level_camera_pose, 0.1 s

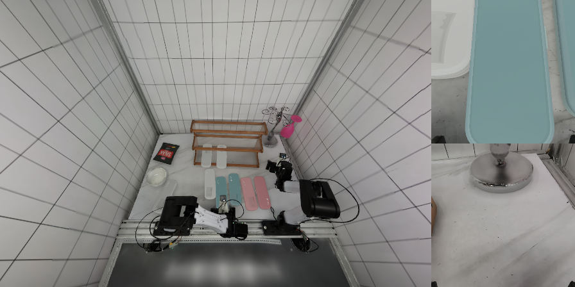R 419 799 509, 17 41 90, 98 1 -19, 93. L 36 847 225, -3 70 71, 100 1 3, 87. Camera 889, 0 76 65, 100 0 0
R605700377517541590598501481093 L509712306497570571600501503087

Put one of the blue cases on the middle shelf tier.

L508717309495571570600505502087
